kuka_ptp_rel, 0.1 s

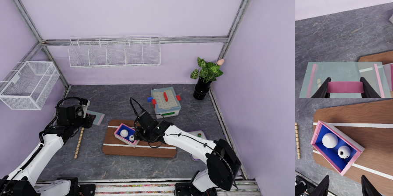R joints 48 86 61 -34 -4 49, 246 -20 118, 30 44 -84, 6 -89 -45, 52. L joints -3 67 47 -20 9 8, 349 254 169, 74 -20 -64, -27 -96 -1, 46. Camera -118 -63 881, 64 -1 -77, -2 -100 -1

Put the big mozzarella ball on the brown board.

R: PTP_REL {A1 0.43, A2 2.61, A3 4.28, A4 -3.75, A5 0.78, A6 3.54}
R: GRIP(51.1)
L: GRIP(0.7)
